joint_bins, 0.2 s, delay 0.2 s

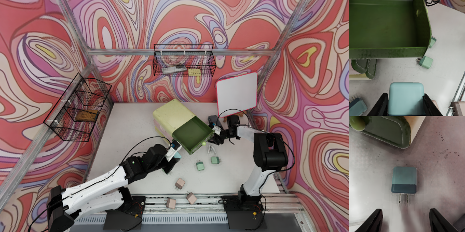R joints 0 106 61 -25 -38 -58, 379 -193 50, 27 63 -73, 91 -41 -2, 57. L joints -57 55 43 -25 -3 -2, 176 45 194, 48 -64 -60, -80 -60 0, 41. Camera -129 53 883, 64 0 -77, -1 -100 0

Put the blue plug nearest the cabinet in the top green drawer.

128 128 128 128 128 128 155 123 148 159 111 108 112 77
